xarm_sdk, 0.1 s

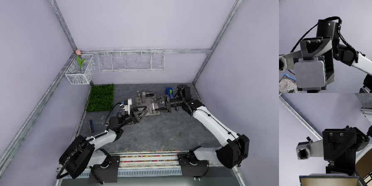R 250 -35 324, -4 98 -20, -66 -17 -73, 51. L 223 29 323, 28 -88 38, -79 1 61, 65. Camera -110 73 889, 63 -2 -77, -3 -100 0
right.set_servo_cartesian([250.2, -34.7, 323.6, -105.0, 40.8, -7.6])
right.set_gripper_position(465)
left.set_servo_cartesian([223.1, 29.1, 323.3, 58.0, -44.1, 41.3])
left.set_gripper_position(595)

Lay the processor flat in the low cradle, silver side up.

right.set_servo_cartesian([241.2, -34.6, 349.2, -99.6, 37.2, -1.8])
right.set_gripper_position(79)
left.set_servo_cartesian([223.1, 29.1, 323.4, 58.0, -44.0, 41.2])
left.set_gripper_position(605)
